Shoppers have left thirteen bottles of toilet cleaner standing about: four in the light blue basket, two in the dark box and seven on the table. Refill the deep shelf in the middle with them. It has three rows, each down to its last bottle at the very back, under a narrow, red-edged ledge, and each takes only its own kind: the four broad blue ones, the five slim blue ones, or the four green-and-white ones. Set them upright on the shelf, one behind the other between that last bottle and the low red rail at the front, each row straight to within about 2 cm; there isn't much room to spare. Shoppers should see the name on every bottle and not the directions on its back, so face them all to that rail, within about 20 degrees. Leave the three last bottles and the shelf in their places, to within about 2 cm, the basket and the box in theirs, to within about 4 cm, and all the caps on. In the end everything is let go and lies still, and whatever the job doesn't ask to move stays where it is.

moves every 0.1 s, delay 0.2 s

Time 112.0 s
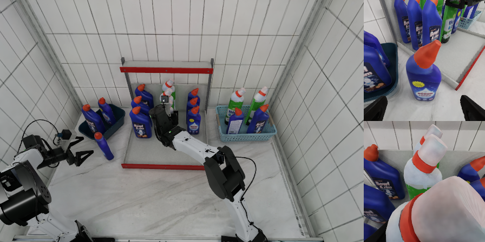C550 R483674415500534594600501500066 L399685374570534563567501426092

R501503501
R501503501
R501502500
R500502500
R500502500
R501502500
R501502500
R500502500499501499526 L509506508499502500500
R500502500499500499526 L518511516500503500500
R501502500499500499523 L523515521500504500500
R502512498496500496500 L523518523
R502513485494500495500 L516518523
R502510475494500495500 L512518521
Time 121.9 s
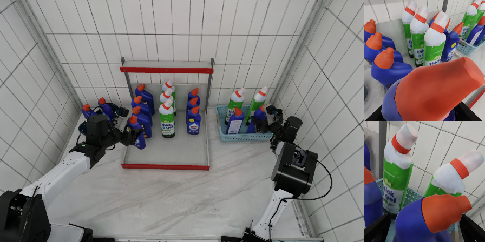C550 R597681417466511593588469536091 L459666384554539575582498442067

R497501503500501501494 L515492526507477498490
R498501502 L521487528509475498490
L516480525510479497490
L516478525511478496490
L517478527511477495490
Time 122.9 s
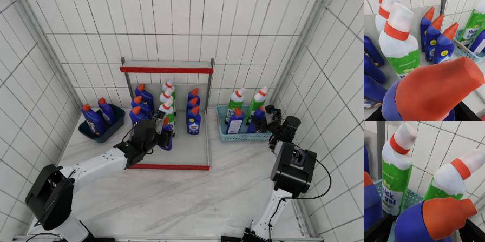C550 R597681419467510594589470535083 L488672387539542582591500458067

L513489522508478497490
R500501499500500500460 L514492520506478497490
R500501499500500500460 L513493522506477498490
R502500500500500499460 L520493527506475498490
R501499499500500499460 L511495521506478498490
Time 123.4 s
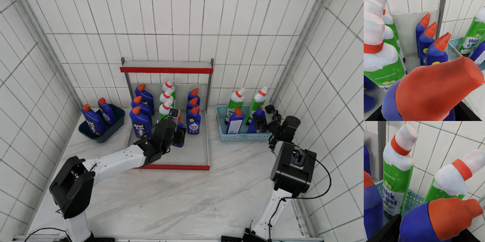C550 R597682419467510594589471535061 L501672392529540587595499469067

R501499499500500499460 L510499519505479499490
L510501521505477500490
L512499525506477500490
L512506522506478500490
L509514517505479501490
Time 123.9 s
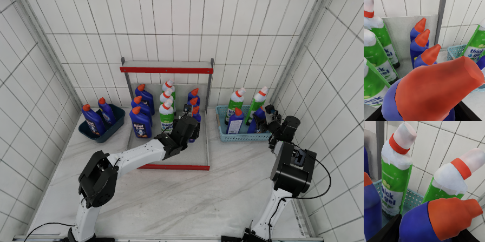C550 R597682419467510594589471535061 L515673400520538590598498480067

L498511514505480502490
L489506510505482502490
R500487499 L481499506505484502490
R500475499 L480490507506485501490
R499461499 L482488507507486500490
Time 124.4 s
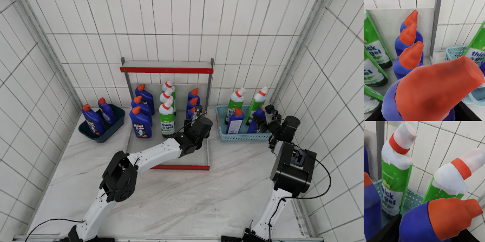C550 R597682419467511594589471535061 L522680402513540591599499486067

R499447498 L483487507508486499490
R499443498504500500490 L484490507507487500490
R499429499507500499490 L486492506506489501490
R499415500511499497490 L488494505505491501490
R499416500513499496490 L490496503504493501490
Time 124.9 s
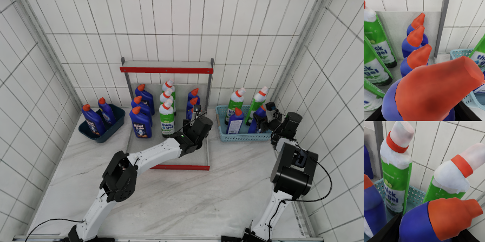C550 R597681418467521592590478538061 L520678403508538592600498492067

R498417499517499494490 L492498502503494501490
R497422499519499493490 L495500501502496501490
R498427500519499493490 L497502500
R499423500519499493490 L500503499
R499423500519499493490 L501502499
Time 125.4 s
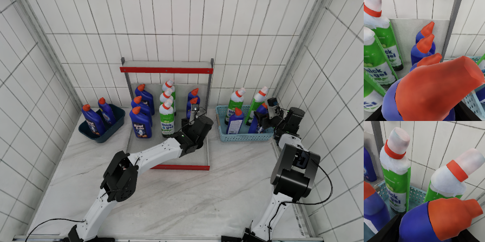C550 R597678418466524591591482538061 L517676404501534594600499499067

R498426500519499493490 L501502499
R497423499518499493490 L501511499
R498423499517499494490 L501518499
R498428499516499494490 L501519499
R498426498517499494490 L500523499
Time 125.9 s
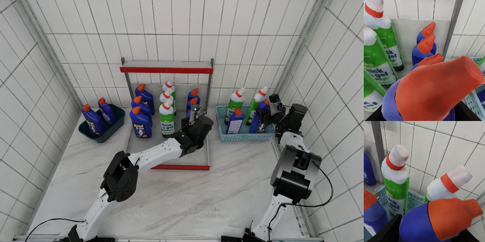C550 R597670419467523592591481538061 L517677405502533595600498499067

R497432497516499494490 L500519499
R497438497516499495490 L500519499
R497442497516499494490 L500519499
R497443498516499494490 L500519499
R497443498516499494490 L500520498
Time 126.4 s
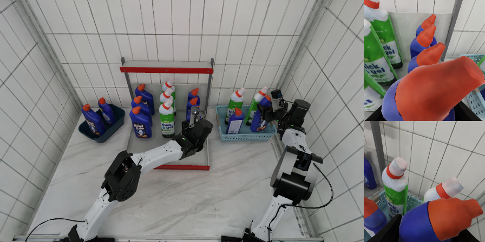C550 R597666419467522592591481538061 L518682405501533594600498499067

R497443498516499494490 L499519498
R498445498516499494490 L499518498
R498455499514499494490 L499517499
R499472500511499496490 L500516499
R499490502506499497490 L499514499
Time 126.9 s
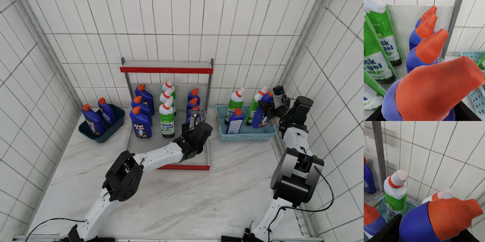C550 R597654418467515593590475536061 L518686405501533594600498499067

R501503503 L499512498
R501508503 L498510498
R502508503 L498509498
R502508503 L498509498
R502509502 L498509498498501502490
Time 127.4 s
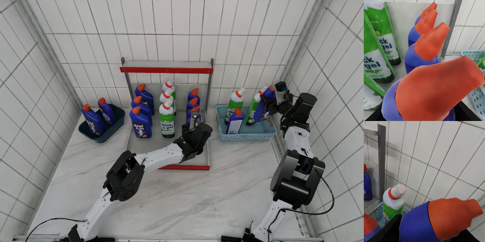C550 R596649418467510594589470535061 L518687405502532595600498499067

R502509502 L499507498
R502509502 L500504499
R501509502
R501509502
R501507502
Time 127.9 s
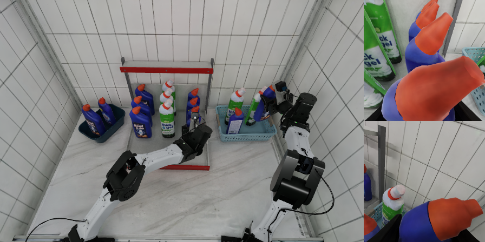C550 R596650418467510594589470535061 L517689404501533594600499499067

R501505501
R500502500
hold
hold
hold
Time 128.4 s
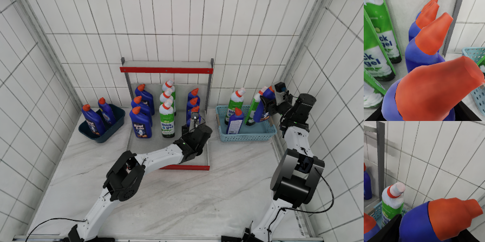C550 R597651419467511594589470535061 L517689404501533594600499499067

L500501499499501500526
L500501499499501500526
L500502499499501500522
L499505498498501502500
L498506498498501503500
L498505498498500503500
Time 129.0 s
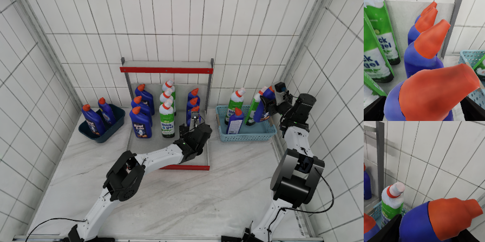C550 R597651419467511594589470535061 L518688405502532595600497499092

L498503498498500502500
L498502499
R492491490 L498497490
R484483480500502500490 L499493481
R484480479 L500491481
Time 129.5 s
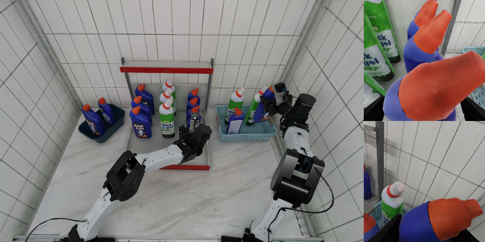C550 R597652419467512594589471535061 L517690404502534594600499498092

R475470473502502499490 L499486477
R469464471504501497490 L493485475
R464468466503502498490 L487486472501497499500
R472476475502501499490 L490487481502497498500
R472483478501502499490 L481487488502498497500
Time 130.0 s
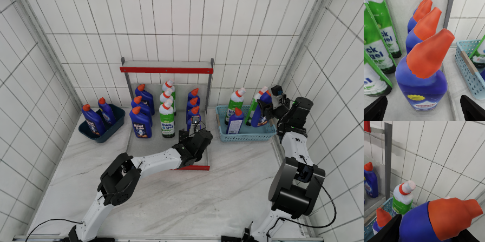C550 R588649409470514595590471532061 L517687394504536593600501495092

R471489479501504500490 L469490493502498497500
R466494475500505500490 L460492493502499496500
R473491480500503501490 L472488500503499495500
R472486483502504501490 L471485506503500494500
R471486484503505501490 L470488507503501494500
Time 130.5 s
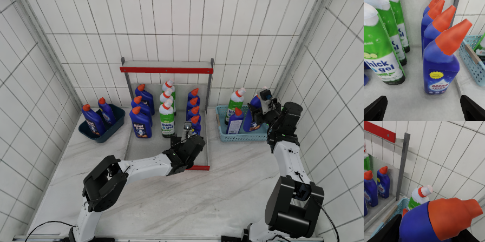C550 R575647400471516594590470532061 L506685387504537593600500495092

R467490481503506501490 L461493505502502496500
R473489486503504501490 L472492506502502496500
R473488488504505501490 L474489508503503495500
R473489489504507501490 L473490507502503495500
R469492487504508502490 L464494506502503496500
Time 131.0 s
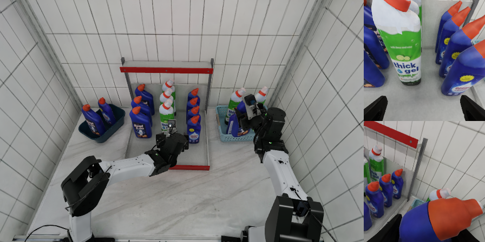C550 R561647395473516595590470531061 L493683388507536593600496494092

R475489490504505502490 L473492507502502496500
R476487492505506503490 L474491508502503496500
R475485492506507502490 L474492508502504496500
R471487491506509502490 L464495508502504497500
R476485492507506503490 L473494508502503497500
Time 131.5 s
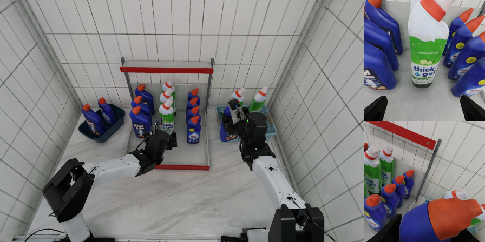C550 R548651391477519596591469528061 L480682389510537592599492492092

R477484494507507504490 L475493508502504497500
R477483494508508504490 L475493507502505497500
R473483494508510503490 L465495507502504497500
R477482496508507504490 L473494507502503497500
R476485498507507505490 L475493508502504497500
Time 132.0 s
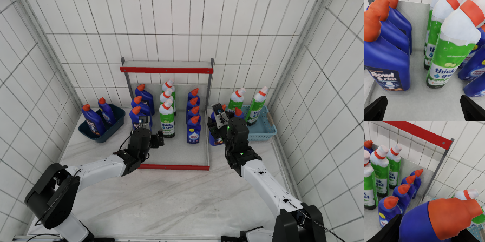C550 R533653387480519596591468526061 L464681391513538592599489491092

R475490501506509504490 L474493508502505497500
R470494502506510504490 L465495508502504498500
R475493502505507504490 L473495507502503498500
R475489503506507505490 L477494507502505498500
R474483504507509506490 L475494507502506498500
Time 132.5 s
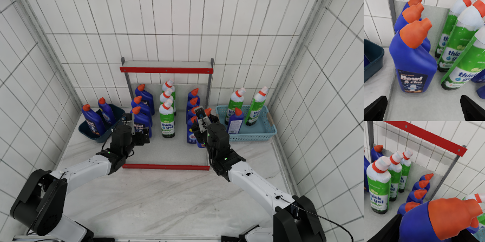C550 R518656384481519596591467525061 L450680394513538592599486491092

R468482505508510506490 L465495508502505498500
R472479504507508507490 L473495506502504498500
R472479504507507507490 L477495506502505498500
R473480506507509507490 L475496506502506498500
R466483508506510506490 L465496507501506498500
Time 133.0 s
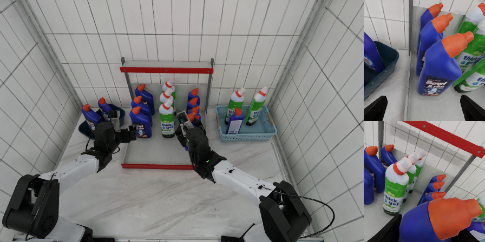C550 R505658384483518597592466522061 L438678396517537591598483489092

R473486506505508506490 L473496506501505499500
R471488504505507506490 L477496505501506499500
R472489506505508506490 L476495507501507499500
R465490508505509506490 L468493509501506498500
R472489506504507506490 L473492510502504499500
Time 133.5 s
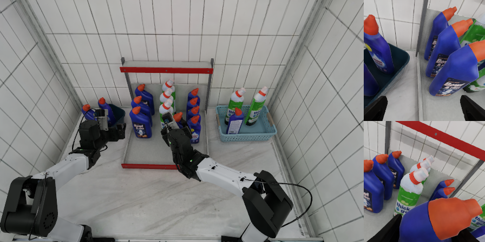C550 R492658385489515598593466516061 L425678397521538590597480486092

R471491505503506505490 L476493511501506499500
R471491507503507505490 L475498512500507499500
R465493510503508504490 L465500514499506498500
R473497506502506503490 L472502512499505499500
R472502505501506502490 L475502511499506499500
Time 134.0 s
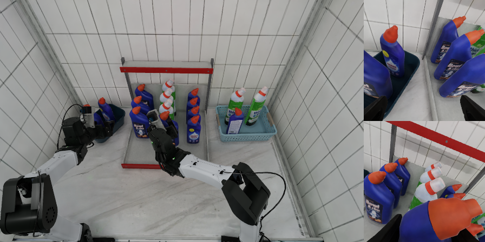C550 R477658389492511599594469511061 L410675400523536590596478485092

R471503506500507501490 L474501511500507498500
R464502511501507502490 L464500514500506498500
R473502506500505501490 L471501511500505499500
R472505504500505500490 L476502510499506499500
R471507506499506499490 L477502510499506498500
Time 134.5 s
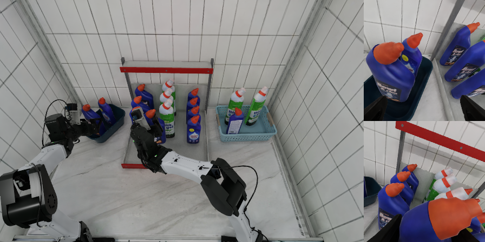C550 R463659392494509599595471509061 L396674403525536590596476483092

R465507510499507500490 L470502512499506498500
R462514510499506499490 L465503512499505498500
R464520507498505498490 L468505511499505498500
R474520504498505497490 L477506509499505498500
R487526502497505497490 L488506506499505498500
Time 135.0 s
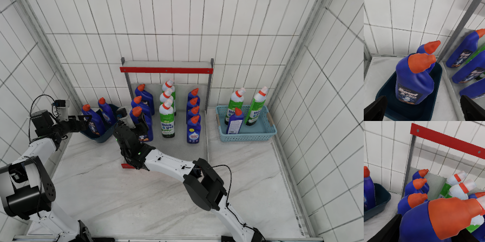C550 R448662396497507600596473505061 L385673407529536589595474480092

R498527500498505497490 L496506504499504499500
R504524500499505498490 L499506504499503499500
R504521499499504499490 L497505504
R504521499499503500490 L497504505
R503520499499503500490 L497504505
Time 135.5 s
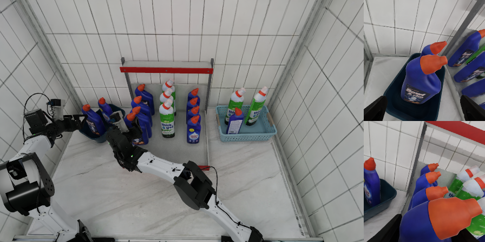C550 R443670397498509600595471504061 L383674407531537588594473478092

R503520500500503500490 L497504504
R502518500500503500490 L497503502
R502518500500503500490 L497501501
R502518500499503499490 L498499501
R503518499499503499490
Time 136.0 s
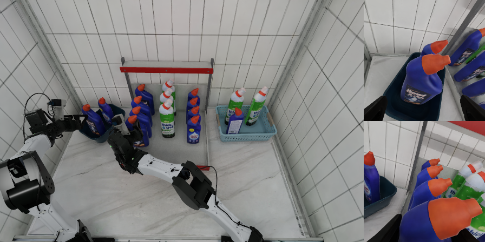C550 R444674397498508600596471504061 L382675408533537587593472477092

R503515499499503499490
R503513499499503499490
R503511499499503499490
R503510499499503499490
R503510499499503499490
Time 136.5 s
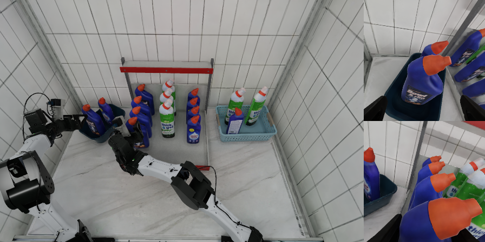C550 R444676397498508600596471504061 L382674408533537587593472477092

R503510499499503499490
R502510499499503499490
R501508499
R500505499
R500503499
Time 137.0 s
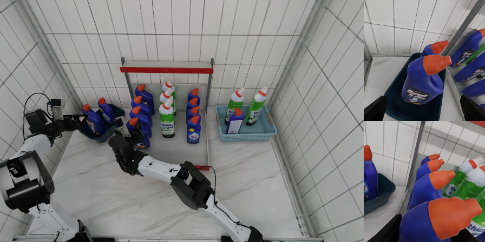C550 R444678397501508600596471501061 L382675408533537587593472477092

R499503499
R499504499
R499503499
R499503500
R499503500
R499503500
R499503500
R499503500
R499503500
R499503500499499499532 L504505511
R499503500499499499532 L508511522
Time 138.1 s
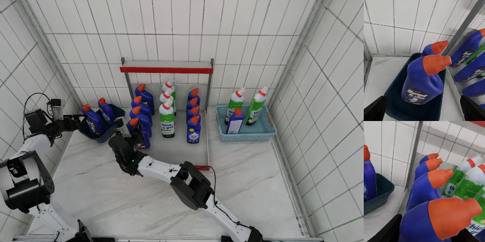C550 R445678397502508600596471501061 L382675408533537587593472477092

R499503500499499499527 L510514528
R500508500498500497500 L513515529500498500500
R501509490498500497500 L510510526
R501508479498500497500 L506505523501497500500
R505507466498500497500 L503503520502497500500
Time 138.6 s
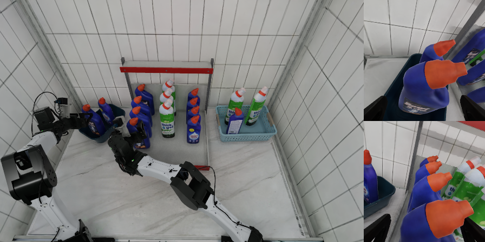C550 R444676397502507600596473500091 L386681417534537586593473476092

R509498457 L503503517
R511484466 L503503512
R525477479501503506500 L503501508
R539480490500505507500 L502499504
R549489494498505505500 L501498503
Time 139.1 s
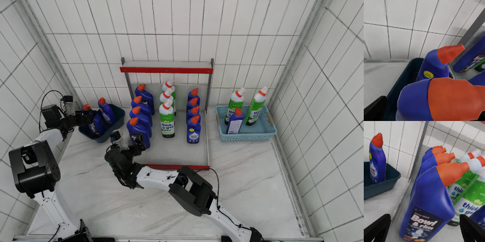C550 R444681382499510599595469504091 L387683422532536587593473476092

R552492499498506505500 L502498502500499500494
R553494502498506506500 L502499502499499500494
R552495503498505506500
R552496503498504505500
R550496503498504505500 L500502499
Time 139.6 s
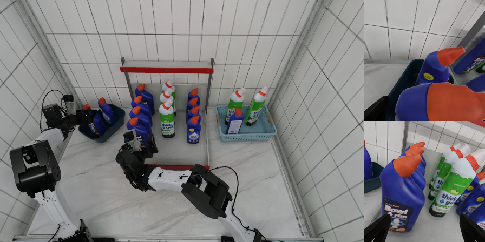C550 R462679380505514599596473499091 L387682423531536588594474477086

R548496503498503506500 L500503498
R547498503498502506500 L500502498499500499493
R548499503497502505500 L500502498499500499493
R547500504497502505500 L500502499
R547500504497502505500 L500502499499500500460
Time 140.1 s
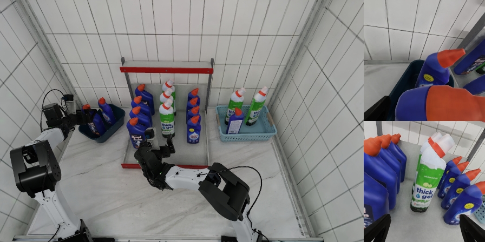C550 R481678380510516598597478494091 L387682423531536588594474478080

R547502504497502504500 L500501499500500500460
R546503503496502503500 L500501499500500500460
R546504504496502504500 L500501499500500500460
R546504504496502504500 L500500499500500500460
R547507504496501503500
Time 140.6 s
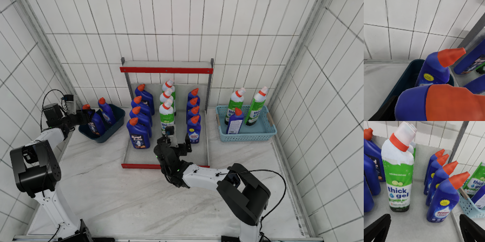C550 R499677383515519597598484489091 L387682423531536588594473478063

R546508504495501502500
R545509505495501502500
R543508505496501503500
R544509506495501502500
R544511507495501502500
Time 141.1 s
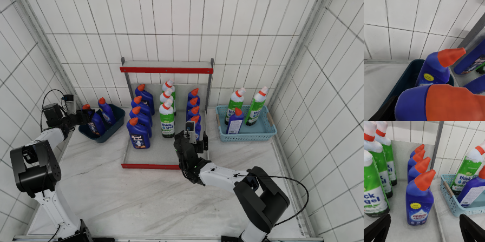C550 R518677386519523595598489483091 L387682423531536588594473478063

R542510508495501503500
R542511509495501503500 L501490499
R541512510495501503500 L500480499
R540513510494501502500 L501471499
R539514511494501503500 L500456499
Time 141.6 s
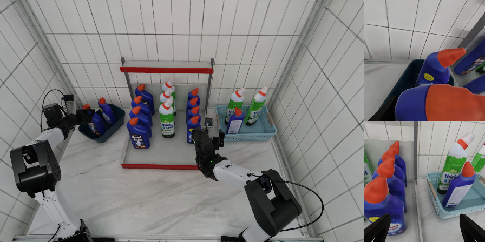C550 R536678391524526593597493477091 L387682423531537588594473478063

R538514512494500503500 L501442499
R537514513495500503500 L501428500504501501490
R523512509496499502500 L501429501509501502490
R519512510496499502500 L501418503513502504490
R509510508496498501500 L501422505516502505490
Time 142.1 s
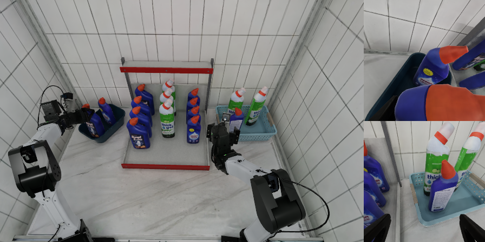C550 R553680396529530591596496471091 L387681422532547582593467484063

R505508505497498501500 L502422506517502505490
R503508502497498500500 L503427506519503505490
R509511505496499500500 L502420505519502505490
R510510504496500500500 L502419506519502505490
R509510503496500500500 L502420506519503505490
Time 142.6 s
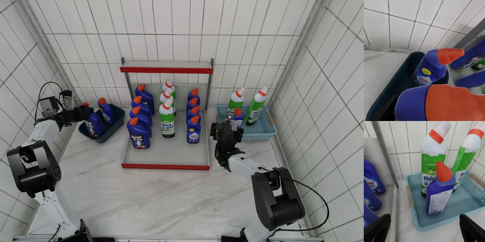C550 R555681399527531591596498472091 L387679421532550581593465485063

R504509500496499500500 L502422506520503506490
R502509500496499500500 L502425506520503506490
R501509500497499499500 L503426506520503506490
R502509500497499499500 L502426506520503506490
R502508499 L502428506520503506490
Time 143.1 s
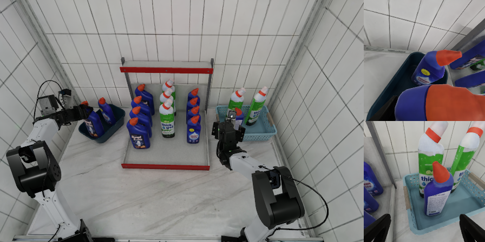C550 R557681400528532591596498471091 L387677421532550581593465485063

R509508503497500500500 L503432504517503505490
R514507506498501500500 L504446503513503503490
R511505505 L502471503507502501490
R509502506499501501500 L501496503
R507499506 L500511503
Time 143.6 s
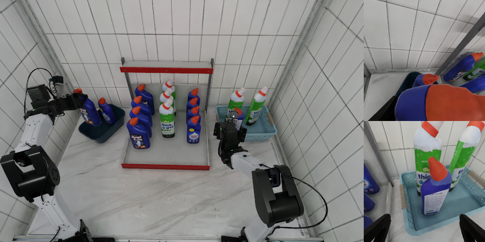C550 R561684401529535589595498470091 L387653422531536588594474477063

R508498507 L499514503
R509500506500501500500 L498513503
R507501505 L498513503
R506501506500501500500 L499513503
R507500506 L499513503
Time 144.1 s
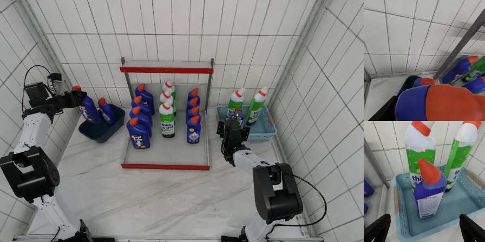C550 R564684403529536589595499469091 L387652422531535588594474477063

R506499505 L499513503
R503499503 L498512503
L499512503
L499511502
L499507501
